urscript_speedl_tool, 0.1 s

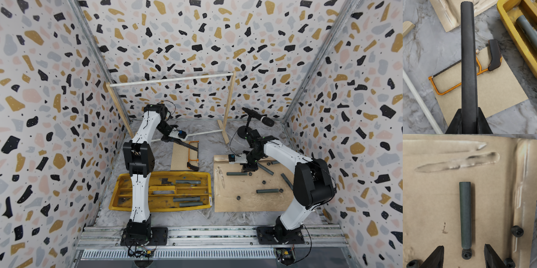R 234 803 434, -27 96 2, 1 -2 100, 43. L -111 736 552, 55 83 -8, -43 20 -88, 14. Camera 894, 1 77 64, 100 -1 0

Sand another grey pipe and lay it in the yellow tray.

speedl(in_tool([-0.020, 0.010, -0.004, 0.01, 0.03, 0.00]), a=5) # right
rq_move(138) # right
speedl(in_tool([0.000, 0.000, 0.000, 0.00, 0.00, 0.00]), a=5) # left
rq_move(255) # left
